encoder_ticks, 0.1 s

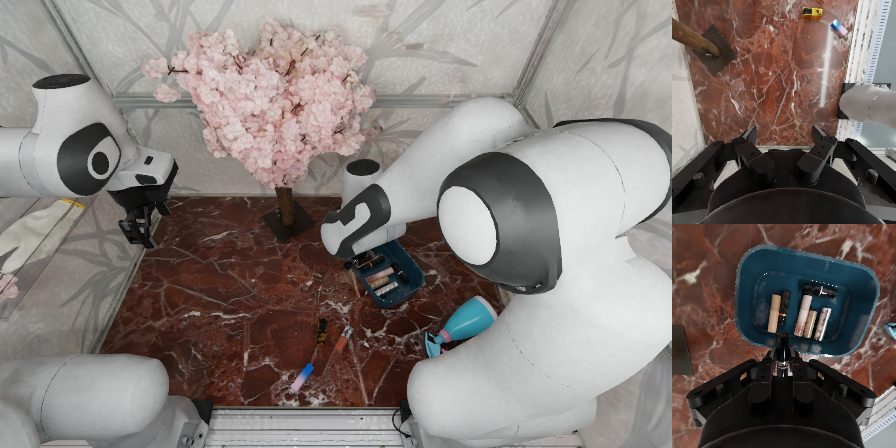R joints 2 3 21 -149 -3 152 32, 403 -131 110, 0 0 -100, -79 -62 0, 19. L joints 1 -41 0 -152 1 112 44, 333 311 329, 1 2 -100, -100 -2 -1, 85. Camera -117 -76 872, 65 0 -76, 0 -100 -1
2074,2084,2285,353,2017,3775,2417,19,2057,1585,2043,314,2055,3321,2548,85

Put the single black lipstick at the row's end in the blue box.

2051,2083,2262,344,2021,3785,2401,0,2057,1585,2043,314,2055,3321,2548,85
